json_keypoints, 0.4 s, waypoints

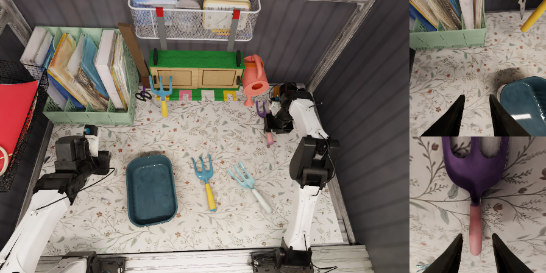R 488 -348 35, 6 6 -100, -2 -100 -6, 47. L 339 289 149, 64 -6 -77, -9 -100 0, 44. Camera 12 -1 908, 46 -7 -89, -4 -100 5
{"right": {"points": [481.0, -354.9, 154.4, 488.9, -314.9, 36.7, 487.7, -381.7, 33.0]}, "left": {"points": [262.4, 296.4, 240.8, 336.3, 257.4, 148.9, 342.2, 321.1, 148.9]}}

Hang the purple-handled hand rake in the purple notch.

{"right": {"points": [484.4, -350.5, 137.6, 489.9, -310.2, 19.9, 488.1, -377.2, 16.0]}, "left": {"points": [262.5, 296.3, 240.7, 336.3, 257.2, 148.7, 342.2, 321.1, 148.7]}}
